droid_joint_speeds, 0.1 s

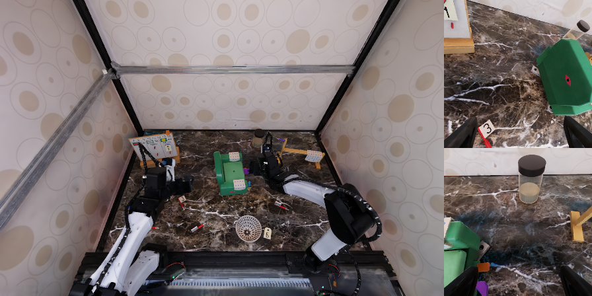R joints 30 95 53 3 23 19, 416 -137 116, 81 3 -58, 1 -100 -3, 87. L joints -9 52 36 -23 11 -16, 287 228 175, 74 -31 -60, -12 -93 34, 95. Camera -123 63 884, 64 -1 -77, -1 -100 1

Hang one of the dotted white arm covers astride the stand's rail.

[0.48, 0.38, 0.53, -0.26, 0.22, 0.17, 0.07, 0.00, 0.00, 0.00, 0.00, 0.00, 0.00, 0.00]
